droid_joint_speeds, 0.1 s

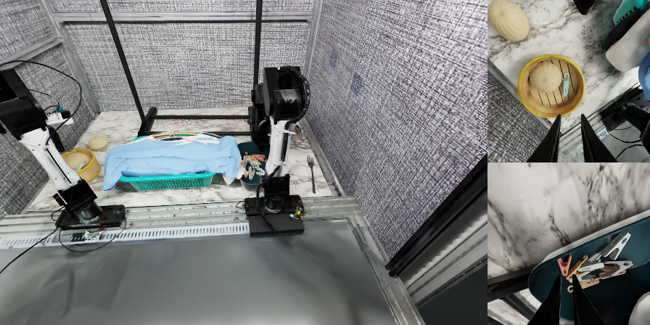R joints 2 93 58 -55 2 114, 268 -300 68, 0 -3 -100, -93 37 -2, 15. L joints 45 89 74 -79 15 79, 207 449 157, 12 -25 -96, -56 -82 14, 26. Camera -496 -160 669, 75 -6 -66, -8 -100 0

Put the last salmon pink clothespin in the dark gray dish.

[0.00, 0.00, 0.00, -0.01, 0.00, 0.00, 0.84, 0.00, 0.00, 0.00, 0.00, 0.00, 0.00, 0.71]
